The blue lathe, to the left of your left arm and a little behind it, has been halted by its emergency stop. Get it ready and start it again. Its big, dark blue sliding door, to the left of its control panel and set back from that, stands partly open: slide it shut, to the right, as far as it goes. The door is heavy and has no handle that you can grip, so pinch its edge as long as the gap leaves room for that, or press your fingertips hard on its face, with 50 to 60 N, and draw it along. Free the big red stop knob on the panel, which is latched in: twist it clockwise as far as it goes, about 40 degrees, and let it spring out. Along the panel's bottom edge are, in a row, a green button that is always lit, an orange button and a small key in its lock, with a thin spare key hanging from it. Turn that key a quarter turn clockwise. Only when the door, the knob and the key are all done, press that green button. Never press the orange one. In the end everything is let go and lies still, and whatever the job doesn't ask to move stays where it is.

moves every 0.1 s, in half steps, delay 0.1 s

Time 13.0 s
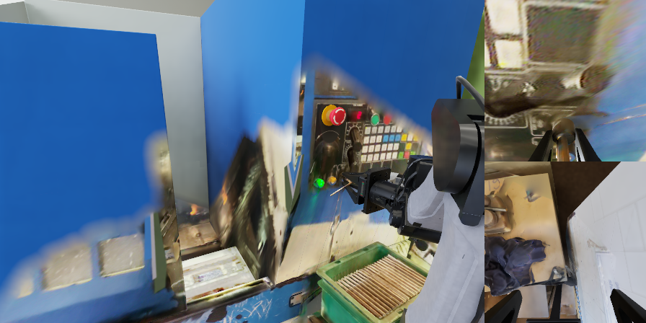C516 R662535152547588510524498403092 L568555395463500593505600502024

L494498499486492534490
L494498499487494530490
L494498499488494526490
L494498499491494521490
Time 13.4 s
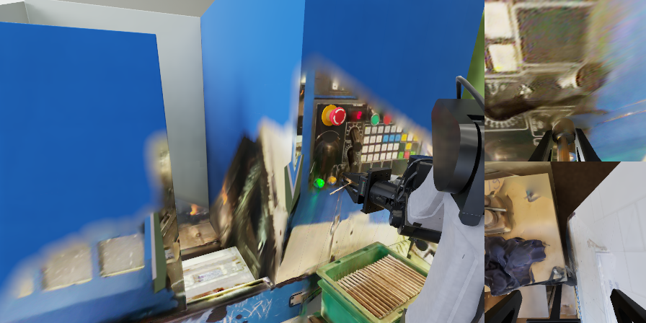C516 R662535152547588510524498403092 L568555395463500593498600499024

L494498499492494517490
L494498499495494511490
L494498499496494509490
L494498499496494507490
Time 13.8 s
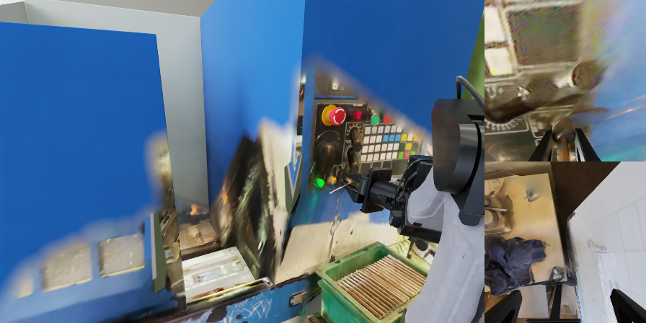C516 R662535152547588510524498403092 L568556395463500593493600497024

L494498499497494505490
L496498499497494505490
L494498499497494505490
L494498499497494505514
L496498499497494505507
L494498499499494504505
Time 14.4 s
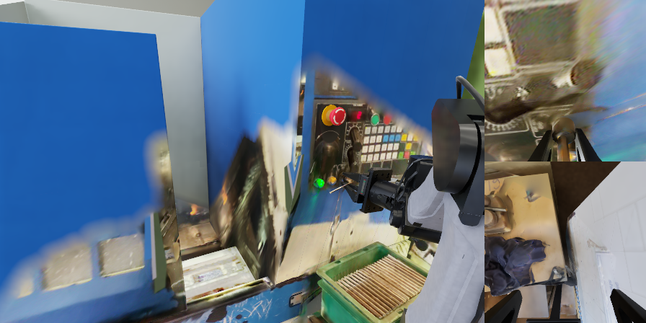C516 R662535152547588510524498403092 L567556395461500592490599496028

L507496506
L512496509504508493500
L514498509504508493500
L513500507504508493500
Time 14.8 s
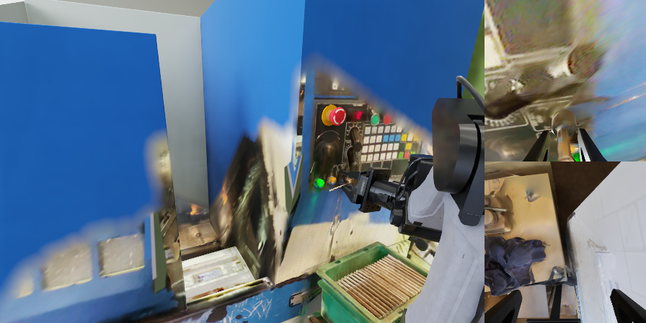C516 R662535152547588510524498403092 L565555394457500590487599494030

L514504503510510476500
L515504499518510459500
L514504493531510429500
L513504487540510405500
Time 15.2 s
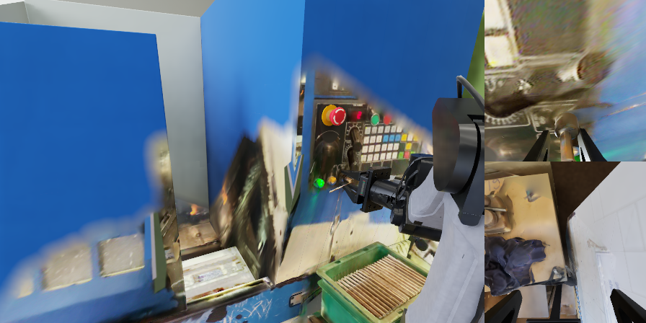C516 R662535152547588510524498403092 L567555395459500591498600500030

L507502487549508386500
L505502489555506375500
L502502490559504368500
L500502490560504364500
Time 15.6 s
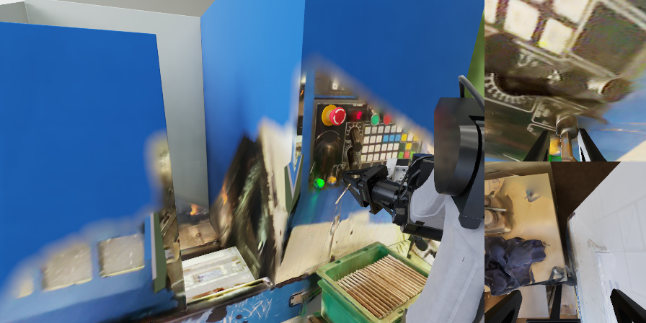C516 R662535152547588510524498403092 L568555394460500591547586521030

L500502492559502366500
L498502491557502369500
L498504491548502390500
L498504491539502410500
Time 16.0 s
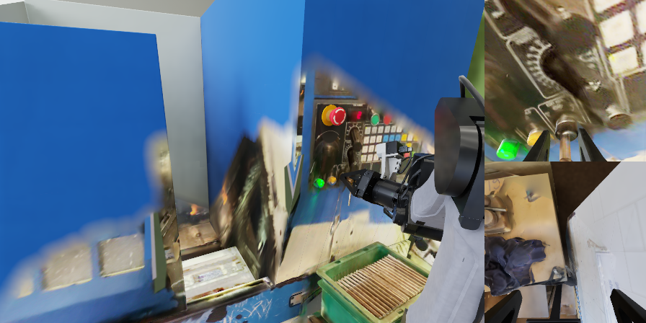C516 R662535152547588510524498403092 L568554394459500591585535539030

L498506491526502442500
L498506491516502467500
L498506491508502481500
L498506491504502491500
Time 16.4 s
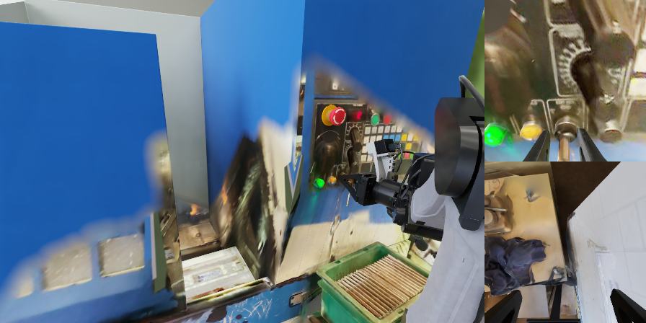C516 R662535152547588510524498403092 L568554394458500591591505542030

L498508491503502495500
L498506491
L497506493
L499504496
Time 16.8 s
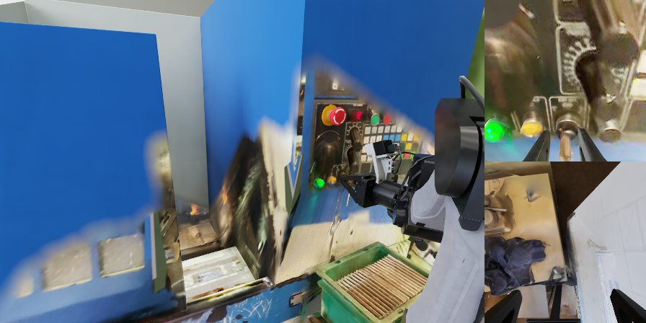C516 R662535152547588510524498403092 L567555393458500591591501542030

hold
hold
hold
hold
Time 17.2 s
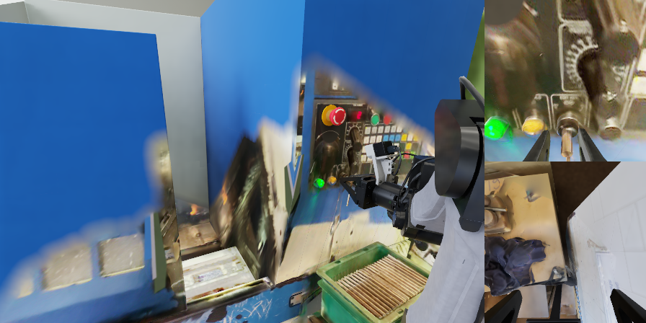C516 R662535152547588510524498403092 L567555393459499591591500541030

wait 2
L502500498
L505500497
L505500497498500502495
L501500496498500502495
hold
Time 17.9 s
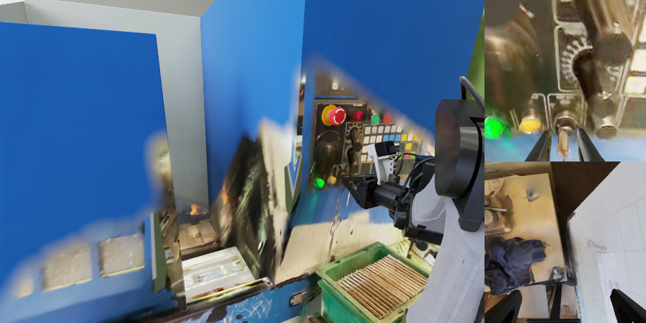C516 R662535152547588510524498403092 L568555393460499592592500540027

L498504500
L498508500
L498510500
L498510500495498503474
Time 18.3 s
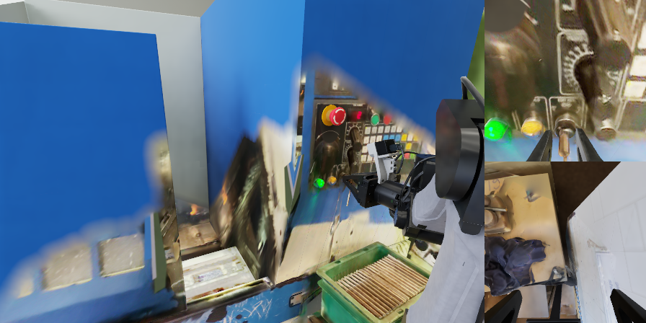C516 R662535152547588510524498403092 L568554392460499592592499540026

L498508500497498503474
L498506500498498502490
L500506500498500502489
L500506500498500502489
L500506500480500541490
L500506500465500580490
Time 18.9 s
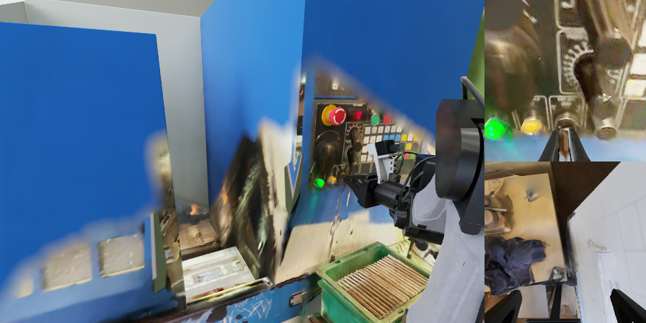C516 R662535152547588510524498403092 L568554392460499592592501540011

L500506500448500619490
L500506500438498644490
L498506500433498659490
L496506499431496667490
